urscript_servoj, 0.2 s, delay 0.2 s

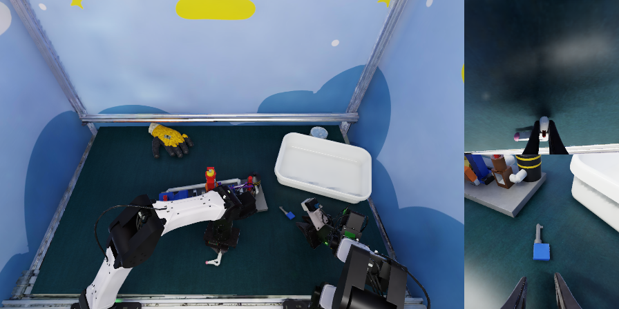R joints -26 75 17 1 -47 -47, 270 -301 38, 66 49 -56, 59 -81 -2, 27. L joints -57 126 96 -71 10 -41, 180 -24 21, -23 6 -97, -25 -97 0, 10. Camera -125 -58 883, 64 -1 -77, -1 -100 0
servoj([-0.4482, 1.3114, 0.2992, 0.0257, -0.8182, -0.8222]) # right
rq_move(183) # right
servoj([-0.9917, 2.2056, 1.6832, -1.2313, 0.1775, -0.7236]) # left
rq_move(229) # left

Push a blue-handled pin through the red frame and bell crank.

servoj([-0.4017, 1.3800, 0.2937, 0.1428, -0.8001, -0.7756]) # right
rq_move(136) # right
servoj([-0.9935, 2.2140, 1.6880, -1.2349, 0.1731, -0.7262]) # left
rq_move(255) # left
